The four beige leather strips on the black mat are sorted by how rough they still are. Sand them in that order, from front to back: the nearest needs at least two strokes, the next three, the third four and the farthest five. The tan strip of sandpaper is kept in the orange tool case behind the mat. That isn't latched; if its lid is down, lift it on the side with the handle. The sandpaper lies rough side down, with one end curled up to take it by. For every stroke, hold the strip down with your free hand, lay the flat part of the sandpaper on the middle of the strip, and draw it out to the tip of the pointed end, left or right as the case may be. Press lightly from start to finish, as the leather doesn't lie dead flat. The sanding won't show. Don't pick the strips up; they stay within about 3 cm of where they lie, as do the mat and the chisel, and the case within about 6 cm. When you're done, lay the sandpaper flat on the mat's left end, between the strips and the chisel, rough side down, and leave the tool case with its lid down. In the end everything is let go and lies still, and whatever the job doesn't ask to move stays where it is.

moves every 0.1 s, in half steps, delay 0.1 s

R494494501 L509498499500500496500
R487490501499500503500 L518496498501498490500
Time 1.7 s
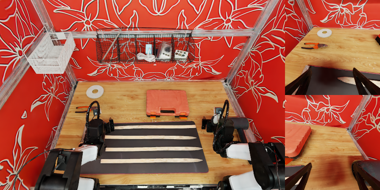C549 R598696376519537591598483487096 L439697373486545588599501515096

R470476505498498504500 L539490495501496478500
R456462509500498507500 L554480492502494468500
R446456515501500509500 L564472493502490458500
R441466515499502510500 L566466497504486453500
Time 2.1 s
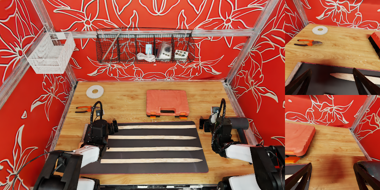C549 R592694376515539591598484491096 L447697371492548588599492513096

R439488512496504509500 L569472504503482448500
R438500510495506510500 L568478507501482448500
R437506513497506511500 L568482514501480448500
R437510516496506512500 L567486520501480448500
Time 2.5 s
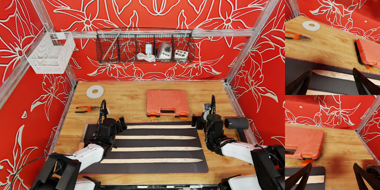C549 R580691378510541591599488494096 L460693371502548588594469515096

R435508517497508511500 L569490523499480449500
R434502520500508512500 L569488523501482448500
R434502520500508512500 L572482526502482447500
R439504519500508512500 L572480526502482447500
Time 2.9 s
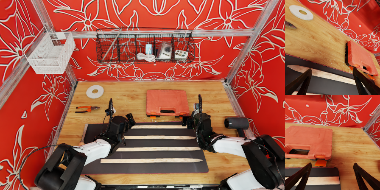C549 R568694380507543590600493496096 L473693373509549587583448521096

R453506527499508510500 L575476529504482446500
R465508534500508507500 L576472531506482445500
R483508541500508504500 L571472531507482446500
R491508539500506504500 L562474527505484452500
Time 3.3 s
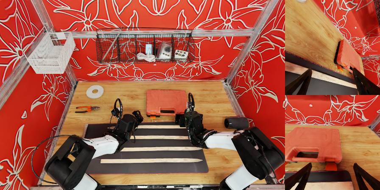C549 R560696383506545589600496495096 L486693376517547586567430526096

R496504535 L551474525507484458500
R498498527505504504500 L530476521507486470500
R500492523505502504500 L526478519506488475500
R501490521505502504500 L523478518506490480500
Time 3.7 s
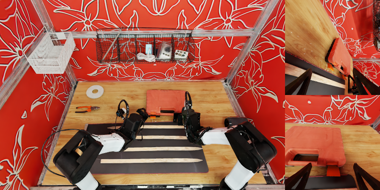C549 R559699386507546588600496495096 L494692378521544587552419528096

R499490522505502504500 L525480517506490480500
R498490520505502504500 L524482516506492482500
R497492518 L519484516507492484500
R499492517 L519482516505492485500
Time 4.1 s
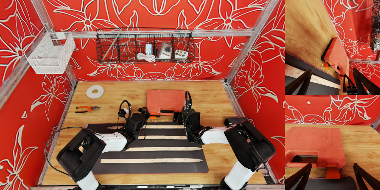C549 R559699387507546589600496494096 L497691379522542588545416529096

R499490517 L519482516505492485500
R499490517 L518482514506494487500
R499490517 L510486513505494490500
R498490515 L505488511506494494500
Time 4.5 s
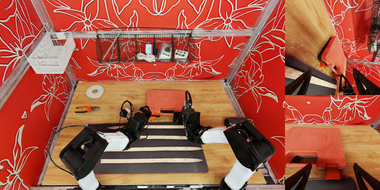C549 R559699388507546589600496494096 L500690380524541588540413530096

R500492514 L504488510504494495500
R499492510 L504488510505496497500
R500494507 L504488510505496497500
R498498504 L503490508503496498500
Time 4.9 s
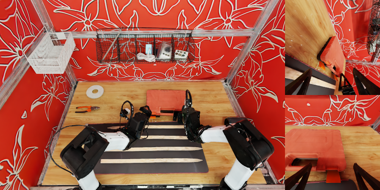C549 R559698390507545589600497494096 L500690380524540589538412529096

L501492506
L499496503
hold
hold
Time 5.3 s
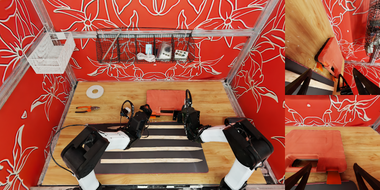C549 R559698390507544589600498494096 L501688381523538590536411529096

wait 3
R501502502 L502502499500500500495
R500506504 L503502501500500500495
R501514509499502498500 L507502500500500496494
R500522514 L511500503500500493494
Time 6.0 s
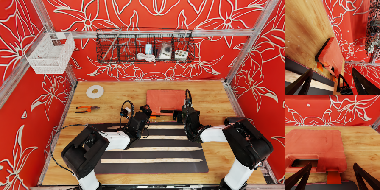C549 R558699390507545589600498493096 L501689381522538590536411529091

R500526514500504500500 L517496504502500492494
R504528514 L519494504501500490494
R505526511 L520490506503500489494
R505524511 L520488506502500487494
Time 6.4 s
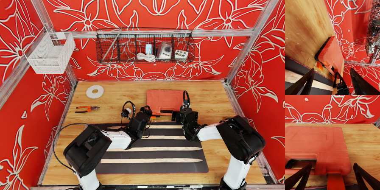C549 R558704392507546588600497493096 L502690381523539589534411530083

R504516510 L520490506502500487494
R505510508 L520492506502500487494
R507508503 L521492503502500487494
R507508500 L521492503503500489494
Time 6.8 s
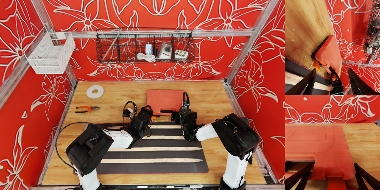C549 R558706394507544589600499492096 L505689382524537590529409530074

R506508499498502497495 L522492505503500489494
R505508497498502497495 L520490506504500488494
R505508497498502497494 L519490507503500486494
R505508497498502497494 L518490506502500487494
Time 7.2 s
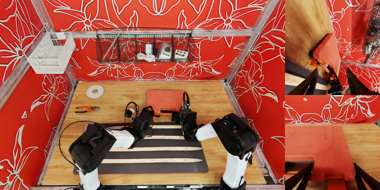C549 R558706394507544590600499492091 L507690383526536590525408530066

R507508496498502497494 L520490506502500487494
R507508496498502497494 L522490505502500487494
R505502497493500497494 L522492505502500487494
R504496500489500497494 L521494503502500487494
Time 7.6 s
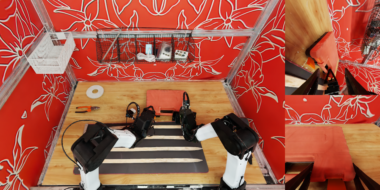C549 R558706394508543590600499492083 L510689383527535590520407530057

R504480502478500499494 L520492506502500487494
R505464504467500500495 L520490506502500487494
R508448505461500501495 L520490506503500489494
R508434505458500500507 L519490504503500489494
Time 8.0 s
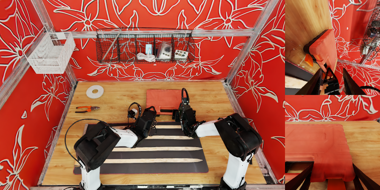C549 R558705395508553585600498492081 L512689384528533590515406530048

R509434504458500500500 L515492502502500492494
R510438501461500501500 L511494503502500492494
R510448496468500501500 L508492502503500493494
R510456494473500502500 L507494503502500496494
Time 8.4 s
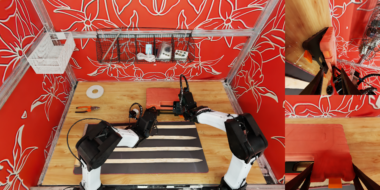C549 R558697399508568573600497492081 L514689384529532590512405530040

R508464495476500503500 L506494501502500496494
R505470497480500503500 L506494501501500497494
R502474499483500503500 L506494501501502497494
R502476499486500504500 L506494501502502499494
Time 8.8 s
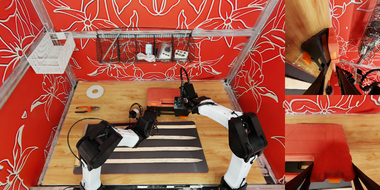C549 R559692400508576564600496493081 L514689385530531590511405529031

R502476499486500504500 L503498501500502500494
R502474499486500504500 L503498501500502500494
R501478497488500503500 L502500499500502500494
R501482494490500504500 L502500499500502500494
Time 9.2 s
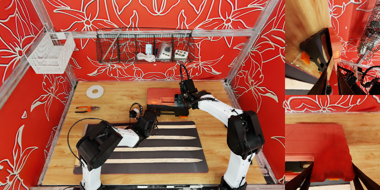C549 R559689401508580560600496493081 L514688385530531590510405529022

R500486493495500503500 L502502499500502500494
R500488493 L502502499500500500494
R500488493 L502502499500500500494
R500488493 L502502499500500500495
